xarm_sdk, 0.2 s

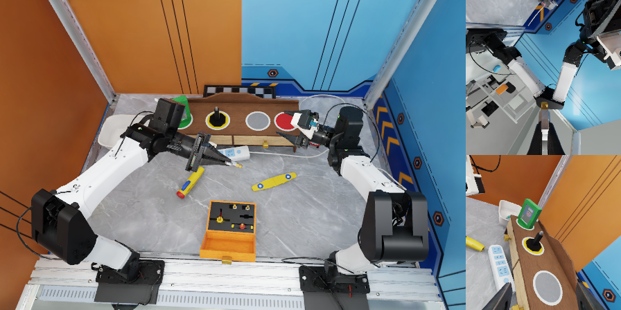R 390 -147 266, 44 89 -10, 80 -34 49, 61. L 229 16 304, -24 -94 -23, 68 -33 66, 6. Camera -134 -26 905, 54 4 -84, 4 -100 -2
right.set_servo_cartesian([390.2, -147.1, 265.7, 101.1, -60.3, 144.0])
right.set_gripper_position(555)
left.set_servo_cartesian([228.9, 16.3, 303.7, 109.5, 45.7, 0.1])
left.set_gripper_position(58)

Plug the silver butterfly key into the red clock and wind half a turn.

right.set_servo_cartesian([412.4, -176.0, 245.3, 113.8, -65.4, 132.8])
left.set_servo_cartesian([229.1, 16.3, 303.8, 109.4, 45.7, 0.0])
left.set_gripper_position(0)
